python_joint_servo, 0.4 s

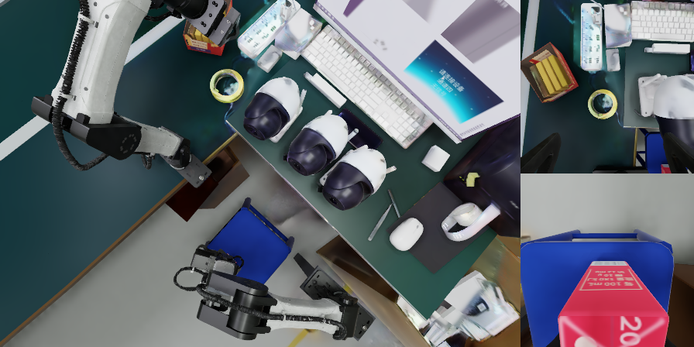R joints 117 152 67 -1 -13 -62, -194 -11 -224, -24 -4 -97, 0 100 -4, 48. L joints 13 78 101 -86 7 12, 276 350 311, 46 -2 -89, -2 -100 1, 94. Camera 37 17 803, 11 10 -99, 67 -74 0
right.servo_j([2.039, 2.645, 1.174, -0.020, -0.228, -1.086])
right.gripper.move(0.048)
left.servo_j([0.219, 1.364, 1.761, -1.497, 0.121, 0.204])
left.gripper.move(0.094)

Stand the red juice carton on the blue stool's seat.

right.servo_j([2.039, 2.688, 1.201, 0.013, -0.224, -1.084])
right.gripper.move(0.038)
